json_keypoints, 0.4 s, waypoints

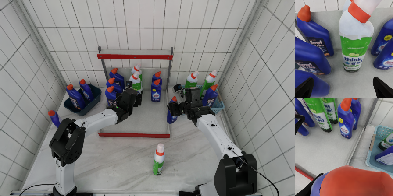R 413 -195 218, 68 33 -65, 40 -91 -4, 65. L 511 51 187, 91 2 -41, 0 -100 -5, 91. Camera -116 -57 900, 65 1 -76, 1 -100 0
{"right": {"points": [331.1, -235.2, 296.4, 395.5, -156.5, 219.9, 430.0, -234.3, 216.3]}, "left": {"points": [401.6, 48.7, 236.3, 511.1, -4.4, 184.3, 511.3, 106.8, 190.4]}}

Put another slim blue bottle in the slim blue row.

{"right": {"points": [358.7, -194.8, 314.9, 451.5, -158.7, 244.3, 457.8, -203.7, 244.0]}, "left": {"points": [363.7, 79.6, 250.4, 481.2, 46.7, 210.3, 470.9, 137.6, 209.8]}}
